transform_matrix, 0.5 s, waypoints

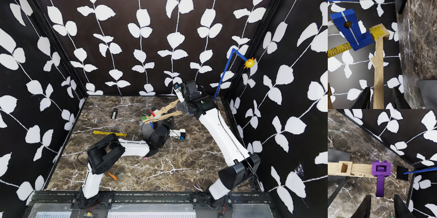R 406 -172 314, 73 -1 -68, 39 -81 43, 34. L 401 -101 158, 91 -40 -12, -9 10 -99, 33. Camera -118 -48 892, 64 -1 -77, 0 -100 1
right matrix: 0.556 0.395 0.732 0.406 0.584 -0.812 -0.006 -0.172 0.592 0.431 -0.682 0.314; gripper: 0.034
left matrix: -0.410 -0.086 0.908 0.401 -0.910 0.101 -0.401 -0.101 -0.057 -0.991 -0.119 0.158; gripper: 0.033

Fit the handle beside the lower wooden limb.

right matrix: 0.500 0.653 0.569 0.368 0.859 -0.457 -0.231 -0.301 0.109 0.604 -0.789 0.322; gripper: 0.038
left matrix: -0.594 -0.466 0.656 0.317 -0.722 -0.051 -0.690 -0.056 0.355 -0.883 -0.306 0.224
